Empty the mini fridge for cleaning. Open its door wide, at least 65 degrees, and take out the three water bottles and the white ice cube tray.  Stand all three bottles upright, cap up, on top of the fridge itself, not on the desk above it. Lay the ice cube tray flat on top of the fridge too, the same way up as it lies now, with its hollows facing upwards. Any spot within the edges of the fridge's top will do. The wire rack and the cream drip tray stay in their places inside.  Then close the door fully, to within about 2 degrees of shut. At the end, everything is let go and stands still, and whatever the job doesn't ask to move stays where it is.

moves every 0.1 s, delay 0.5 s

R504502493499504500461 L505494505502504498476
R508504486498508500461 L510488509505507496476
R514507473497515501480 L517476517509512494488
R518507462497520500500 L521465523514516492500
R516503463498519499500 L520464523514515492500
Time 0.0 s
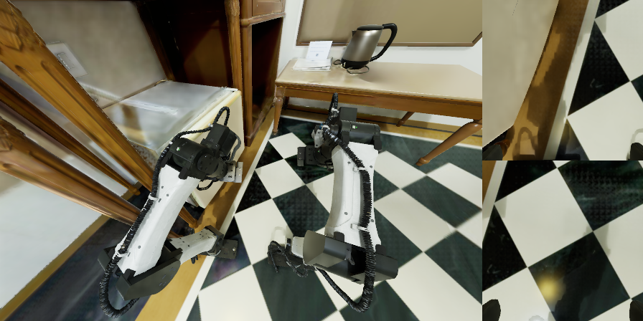C548 R567607338504588547599503487094 L484605325507587550599499488094

R513504459498519499500 L520462522516517493500
R513509457497521500500 L520458523518518494500
R511510460496519501500 L518461521517516495500
R508509462496518500500 L516456522519516495500
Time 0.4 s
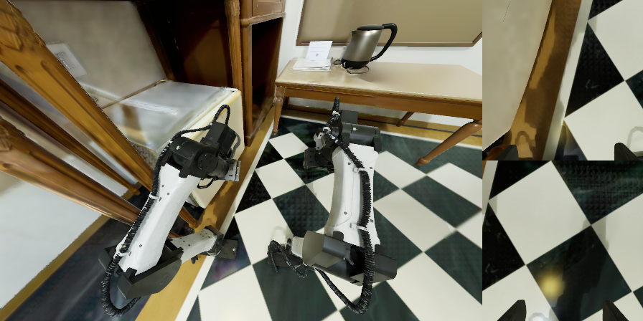C548 R570609335506590544598504479056 L486603326512585551598496483071

R506509463497516500500 L515453522521516496500
R504509467497513500500 L513457520519513496500
R502505476497509500500 L507454521521510497500
R499501486498505500500 L501452522521507499500
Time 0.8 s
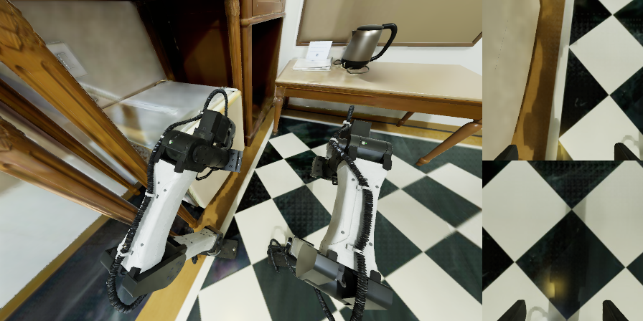C548 R575611325514590541592503461056 L490594332524578558595493470071

R498502491498503500500 L499455521520505499500
R498502491498503500500 L494453521520501500500
R498502491498503500500 L489453520519498500500
R499501491498502500500 L483449523520495501500
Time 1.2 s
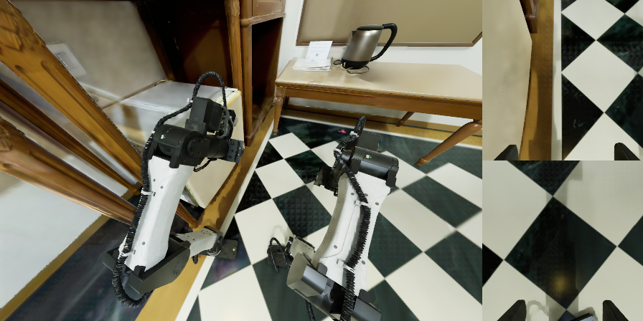C548 R577614316520591537585503448056 L493585338533568565591495459071

R499500491 L487459517517496501500
R498500492 L485460516517495502500
R498500492 L480458516517494502500
R498500492 L474451519519491503500
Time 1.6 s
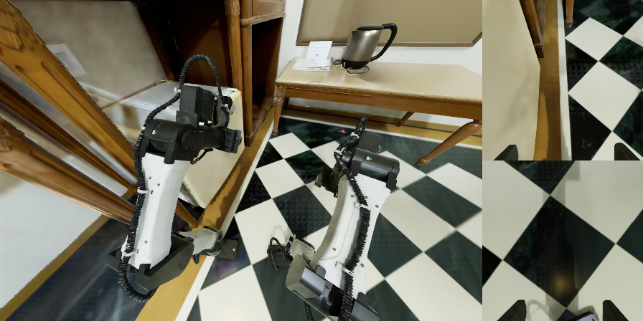C548 R578614315520591537584503447056 L491575343534559574591501458071

R498500492 L467456522518489504500
R498500492 L464464523516488506500
R498500492 L462472523513488507500
R499500494 L461477523511488507500
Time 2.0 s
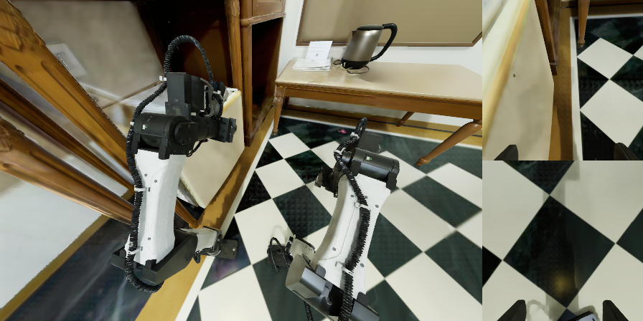C548 R578614315520591537584503446056 L486566348530550581593505463071

R499499496 L461479520509489507500
R500500497 L464481517508490507500
L470482514508492507500
L478483510508494506500
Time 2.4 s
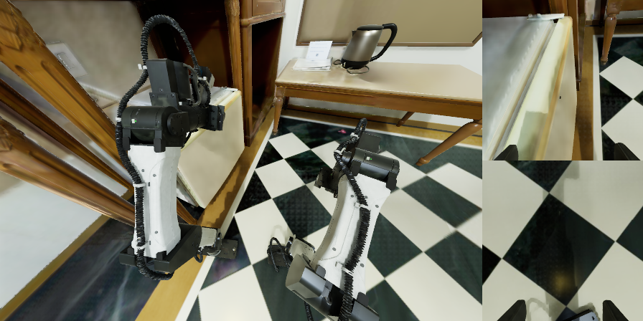C548 R577615314520591536584502446056 L476558354518541589596511475071

L481484508507495505500
L483485507506495504500
L483486508506496504500
L485486506506496504500
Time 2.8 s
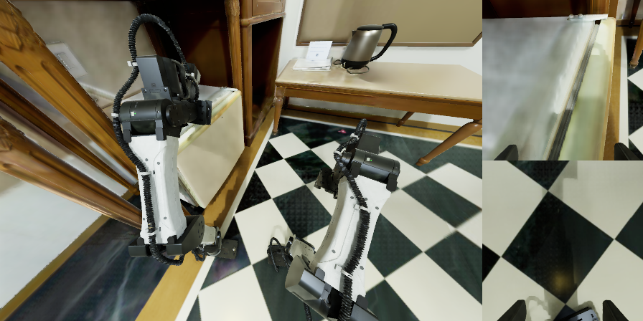C548 R577614314520591535584502446056 L464557360504541591598516488071

L487485505506496504500
L488485505506497504500
L487485505506497504500
L487485505506496504500
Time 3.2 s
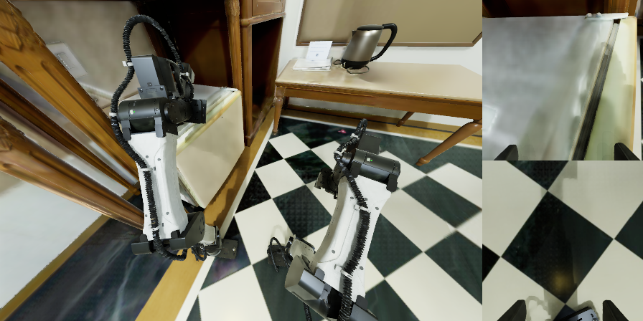C548 R577614313521591535584502446056 L459557361499540592598518493071

L491484504507498504500
L494483503507499504500
L494483503507499504500
L495484503506499503500
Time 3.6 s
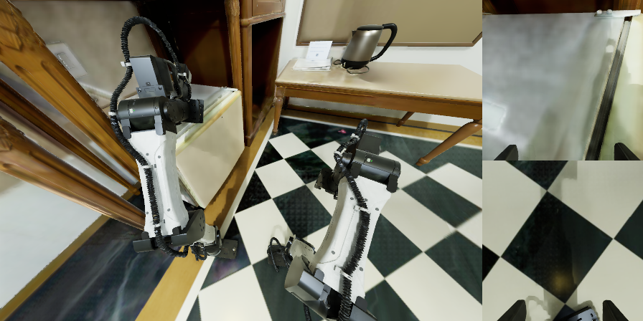C548 R577614313521591535584502445056 L456558362496541591598519496071

L496484503506499503500
L496484502506499503500
L496485502506499503500
L496485502506499503500
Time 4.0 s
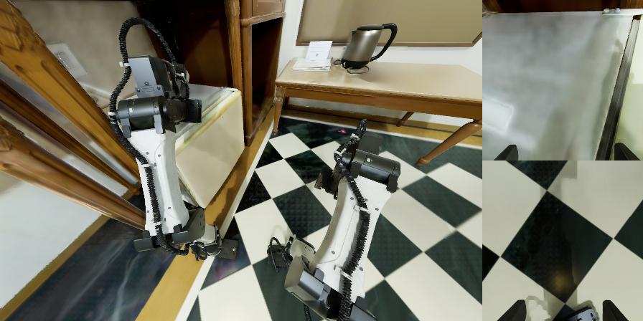C548 R577614313521591535584502445056 L454558363494541591598519498071

L496485502506499503500
L496485502506499503500
L496485502506499503500
L496485502506499503500
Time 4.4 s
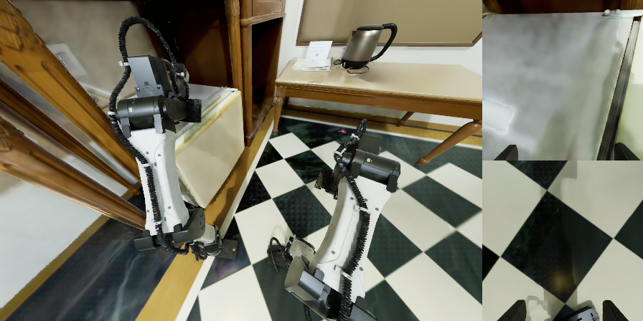C548 R577614313521591535584502445056 L454557363494540591598519498071

L496487502506499503500
L496490501504499502500
L497494501
L498497500
L499498500
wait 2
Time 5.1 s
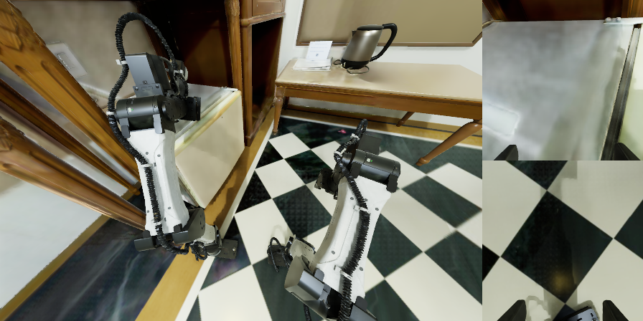C548 R577614313521591535584502445056 L454555363493537593598521499071

L499505501499500501500
L499510502498500501500
L499520503495501502500
L500530503492502502500
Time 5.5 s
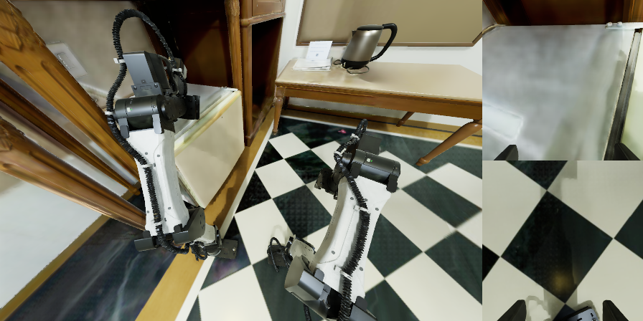C548 R577614313521591535584502445056 L454554363493535593598521499071

L500533500491502502500
L501532497492502502500
L502526495493502501500
L501526495493502500500
L501524495492501500500
L501524495492501500500
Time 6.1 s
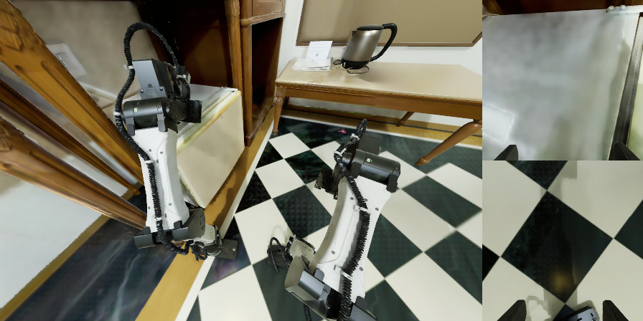C548 R577614313521591535584502445056 L453561366493542591597523497071

L505524494491503500500
L510524493491504500500
L519525490491507500500
L527524486491510500500
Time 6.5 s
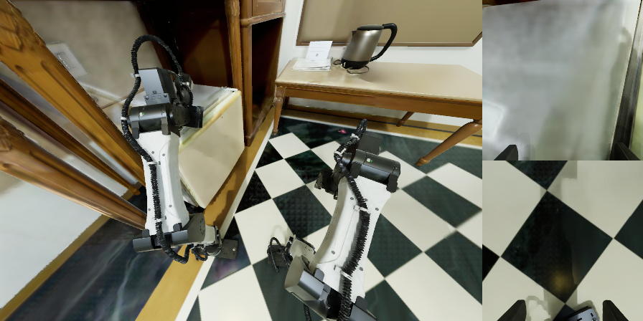C548 R577614313521591535584502445056 L453564366493543590597524496071

L537524484491512498500
L544524484491513496500
L548525483491512492500
L550526483491511489500
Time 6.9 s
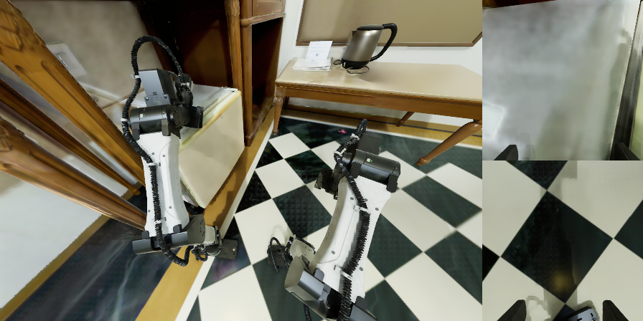C548 R577614313521591535584502445056 L453564366493542591597524496071

L546525483491506483500
L541525484490502479500
L535524486489498475500
L529521487490495472500
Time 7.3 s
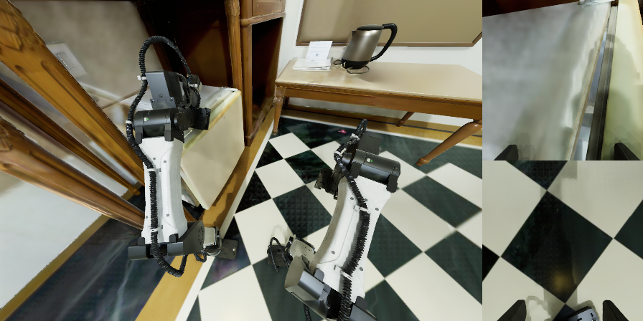C548 R577614313521591535584502445056 L462564364502541591596525487071

L525514486491492471500
L524510485493492470500
L526509489493493471500
L527509494493494473500
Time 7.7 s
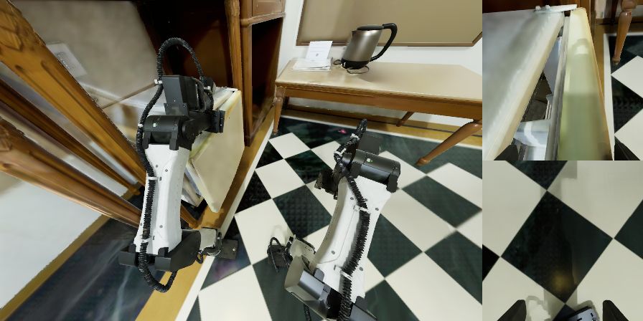C548 R577614313521591535584502445056 L477566361516541590597511477071

L532508504492496477500
L536507514493498480500
L529507515494499485500
L533504518495500486500
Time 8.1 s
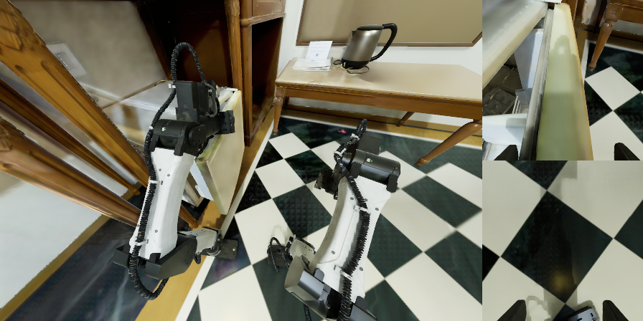C548 R577614313521591535584502445056 L486568358523540588597485481071

L537505519495501487500
L533505515496501489500
L537504517497504490500
L542503518497507490500
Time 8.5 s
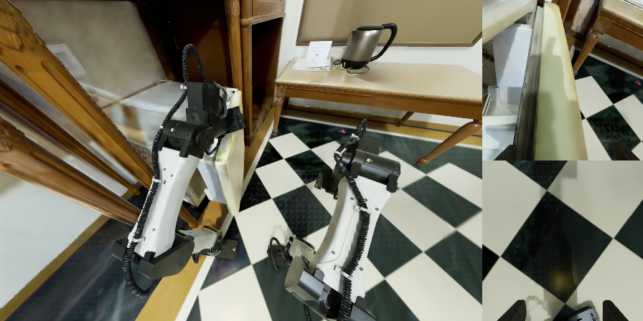C548 R577614313521591535584502445056 L494568359528538588593465486071

L537504515497507492500
L539502518498509492500
L541498520500512492500
L539496525502512492500
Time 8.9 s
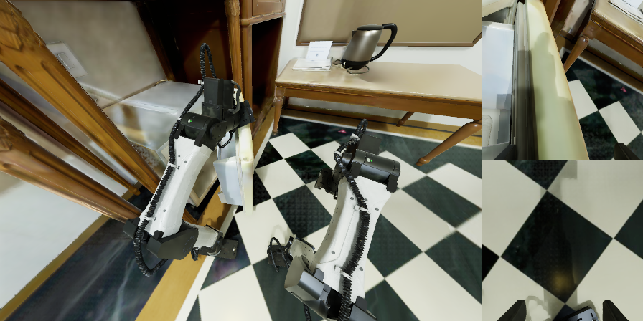C548 R577614313521591535584502445056 L503568365531536588589456487071

L539497527502513492500
L539498527503512493500
L537498525503512494500
L529499516502509495500
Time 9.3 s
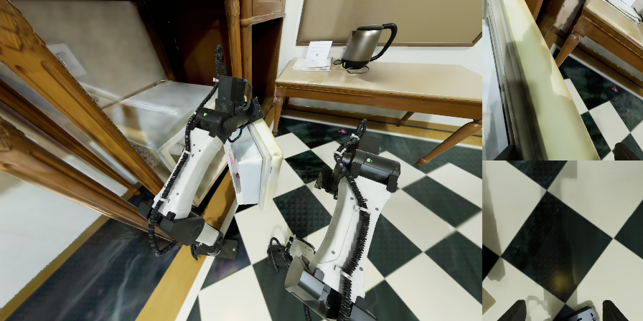C548 R577614313521591535584502445056 L511570372536537586586451485071

L526499511502509497500
L524498507502508498500
L522494507503508498500
L519495504503507498500
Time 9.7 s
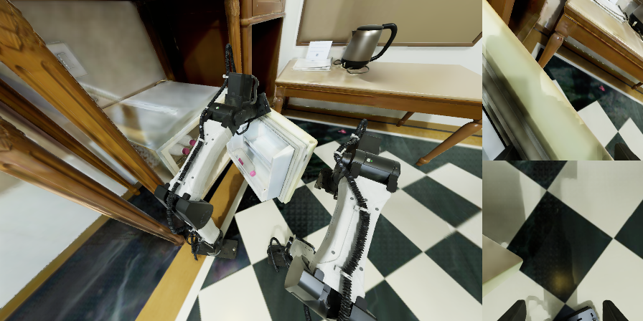C548 R577614313521591535584502445056 L520570381545533583582448477071

L519498503503508499500
L518499502502507500500
L518500503502507500500
L518500502502507500500
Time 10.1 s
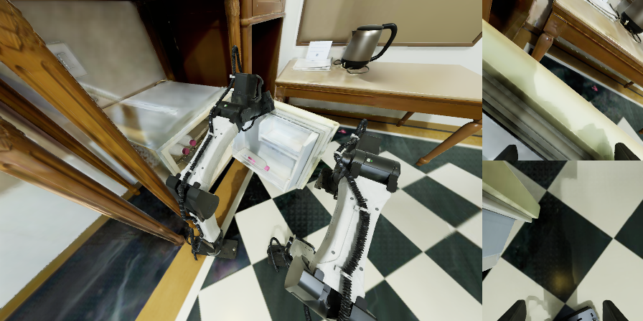C548 R577614313521591535584502445056 L526570387549531581580446473071

L516500500502507500500
L516499499502506500500
L515499500502506500500
L514499499501505500500
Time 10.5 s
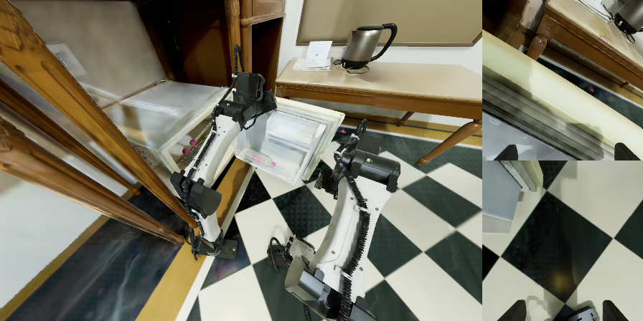C548 R577614313521591535584502445056 L528570389552529580579446469071

L513500497501505500500
L512500496501505500500
L512500495501505500500
L511500495500505500500
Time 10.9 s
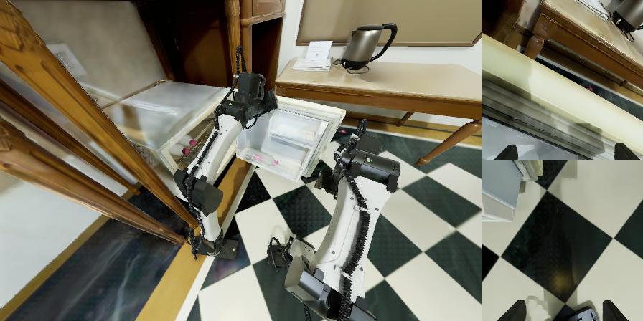C548 R577614313521591535584502445056 L530571391553529580578447467071

L511501495500505500500
L511501495500505500500
L511501495500505500500
L511501495500505500500
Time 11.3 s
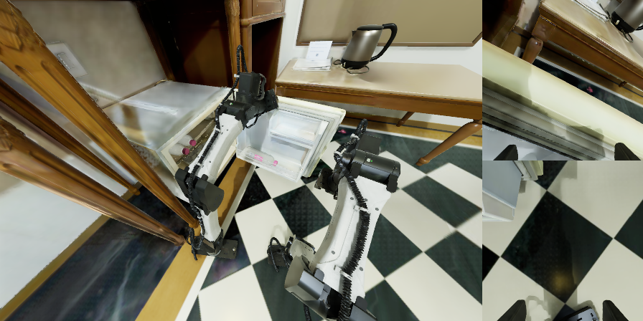C548 R577614313521591535584502445056 L530570391553528580578447467071

L511501495500505500500
L511501495500505500500
L511501495500504500500
L510501496500504500500
L508501497
L505501499
L504501500
L504501500
L504501500
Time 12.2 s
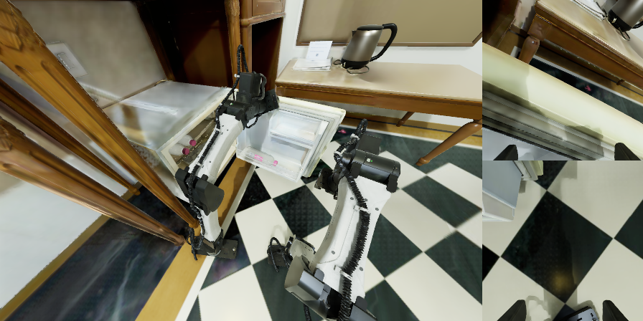C548 R577614313521591535584502445056 L532570391555528579577447465071

L503501500
L503501500
L503500499
L503500500
L503500500
L503500500
L502500499
L502500499
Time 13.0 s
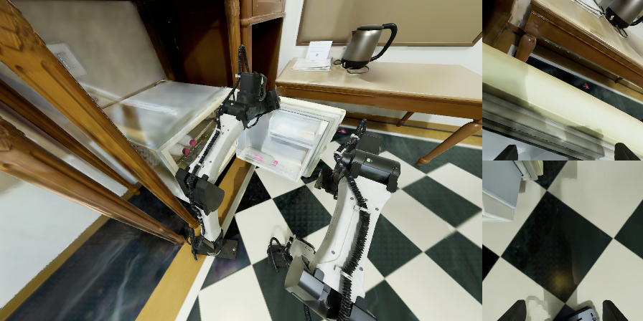C548 R577614313521591535584502445056 L533571390556528578577447464071

L502499499
L495497494500500501485
L488494488501499502485
L475494481504496508492
L462495474507492514500
L463495475506492513500
L460501475507490516500
L458514477507488520500
L466522483503489518500
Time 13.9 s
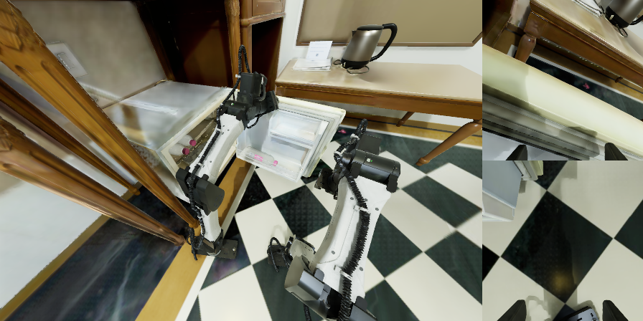C548 R577614313521591535584502445056 L532571390556528578577449463057

L466519484504489518500
L465517482506488518500
L467517482504489516500
L466518487504488516500
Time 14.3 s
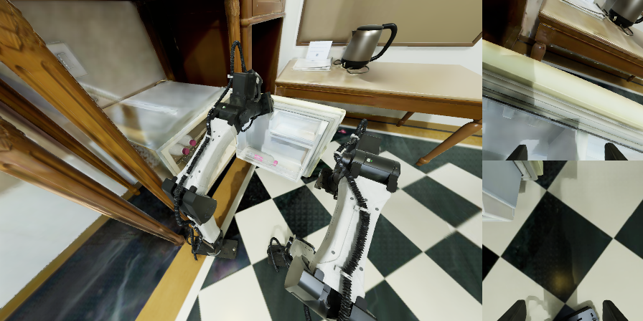C548 R577614313521591535584502445056 L524569383550528582584461463057

L464520494504486515500
L466525496502486514500
L465529498500485515500
L463527500501484515500
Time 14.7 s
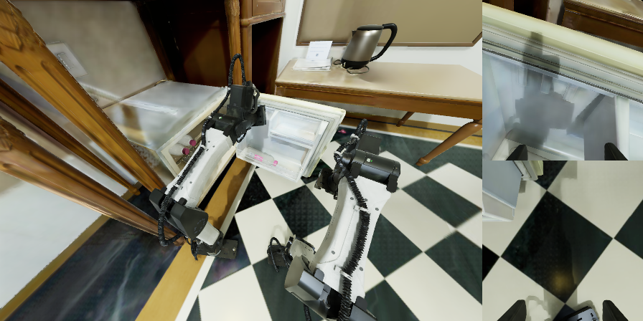C548 R577614313521591535584502445056 L516577378537535586592478469057

L463525499501484514500
L460527497501484515500
L458526495501483516500
L459523494501484515500
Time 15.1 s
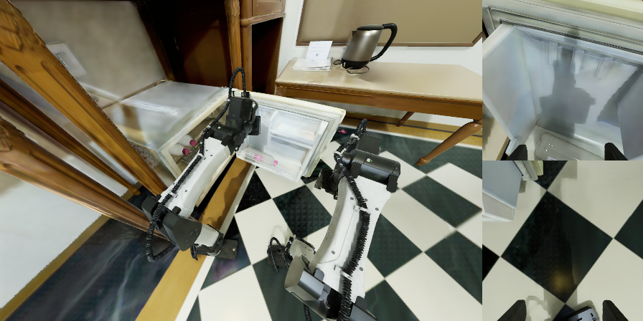C548 R577614313521591535584502445056 L509585377524539589597492477057

L457523492500484516500
L455524491500483517500
L456522490500484516500
L454523488500483517500
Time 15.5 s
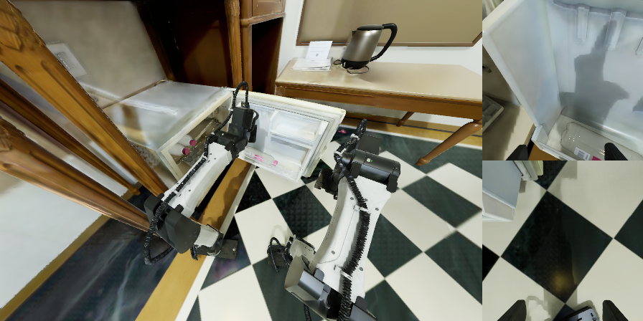C548 R577614313521591535584502445056 L503595378509543590599506487057

L452523486500483518500
L455520485500484516500
L454520483499483517500
L453520481499483518500
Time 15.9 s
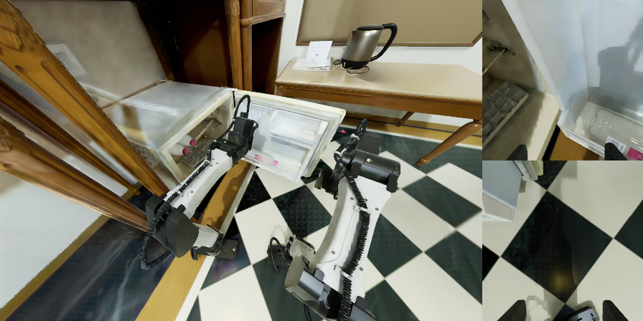C548 R577614313521591535584502445056 L495604377493545589598521496057

L457517481499485516500
L457518488500486518500
L458517497501487519500
L456519507500487519500
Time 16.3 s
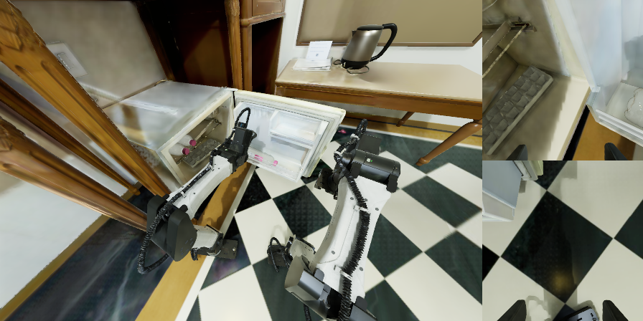C548 R577614313521591535584502445056 L487613374477545586593536505057

L458521516498487518500
L460524523497488517500
L470520514497491514500
L469521510496491512500
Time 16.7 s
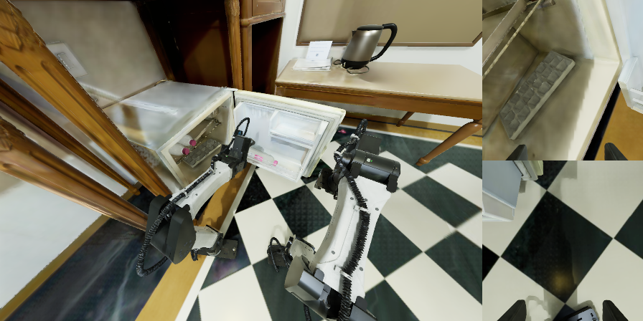C548 R577614313521591535584502445056 L478620372463543583586550512057

L468520507496491511500
L465524507495490511500
L467525504494490510500
L472521500495492509500
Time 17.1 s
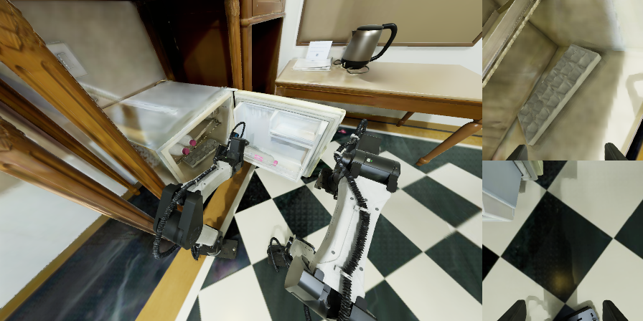C548 R577614313521591535584502445056 L469626379451538578576563518057

L475518496496492507500
L477517493496492506500
L479517491495492505500
L480518490495493505500
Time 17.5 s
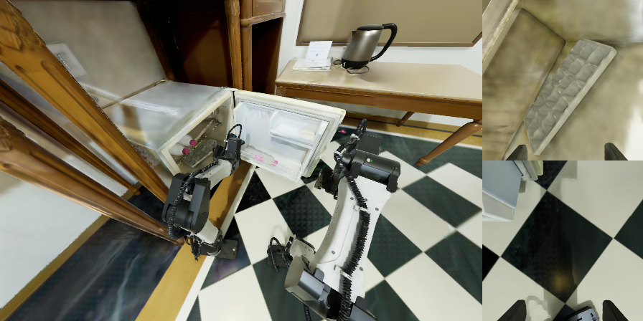C548 R577614313521591535584502445056 L463632385444536575569570519057

L480518490495493505500
L480518489495493504500
L480518489494493504500
L482517488495493504500
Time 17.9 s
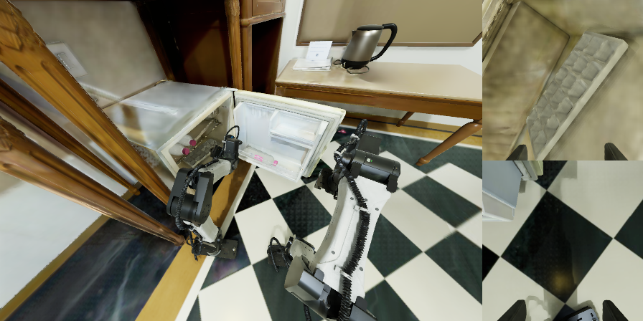C548 R577614313521591535584502445056 L459635387441535573566573519057

L484515488495494504500
L486513488496494503500
L486512488496494503500
L486512488496494503500
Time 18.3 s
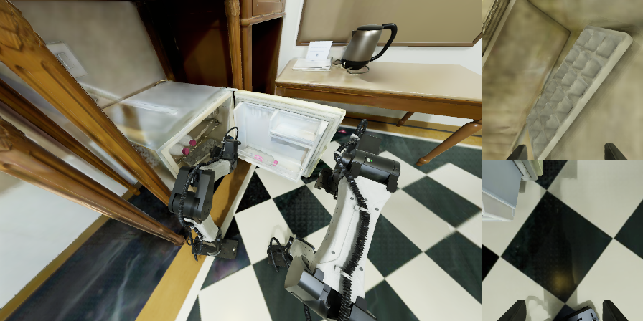C548 R577614313521591535584502445056 L457637388439535571564574519057

L486512487496494503500
L486512487496494503500
L486512487496494503500
L486512487496494503500
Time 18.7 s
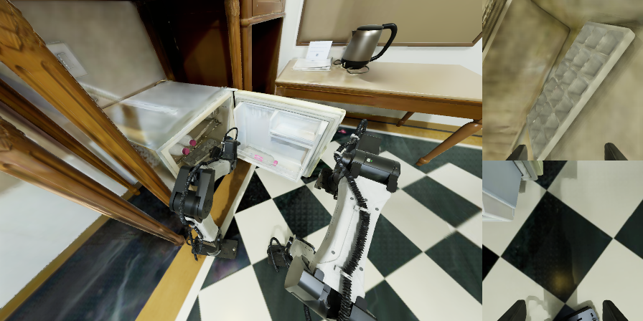C548 R577614313521591535584502445056 L456638388439535571564575518057

L486512488496494503500
L488510489497495502500
L492506493498496502500
L495504494498497501500
L496504495
L496504495
L496504496
L497504496
